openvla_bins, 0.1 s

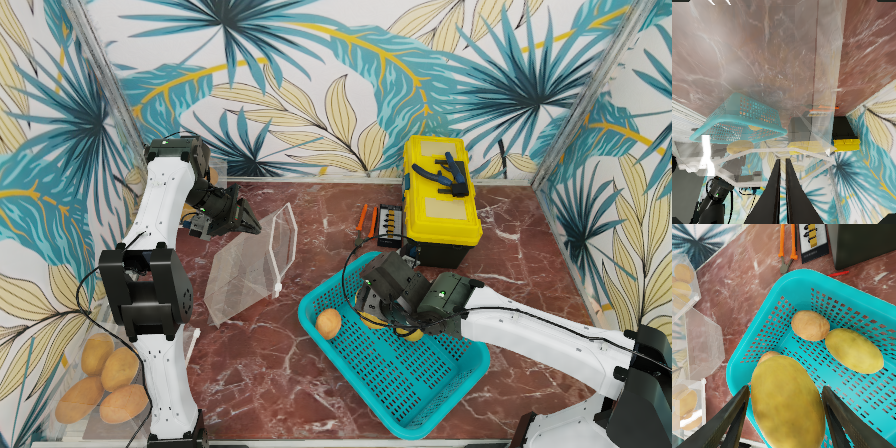R 81 153 792, -26 11 96, 89 41 19, 70. L -172 10 842, 61 47 64, 0 -81 59, 4. Camera 875, 3 -63 -78

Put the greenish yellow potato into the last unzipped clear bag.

127 126 127 129 124 124 128 128 128 128 128 128 128 0
